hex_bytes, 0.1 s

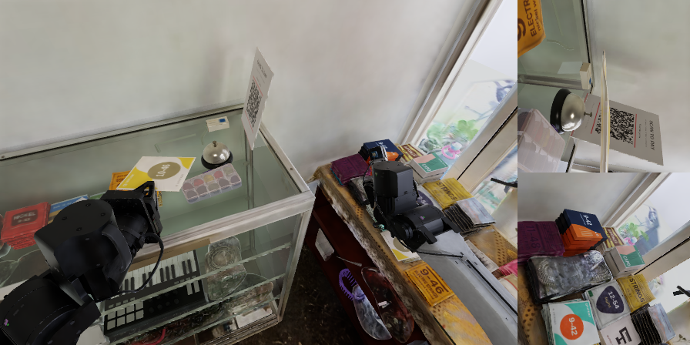R 349 513 463, 43 36 83, 81 -56 -18, 65. L -202 369 312, 1 18 98, -4 -98 18, 3. Camera 862, 0 73 69, 100 0 0

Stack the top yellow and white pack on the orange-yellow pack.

7B382989C7D178D87F4F28407FD81B81A853801FFF
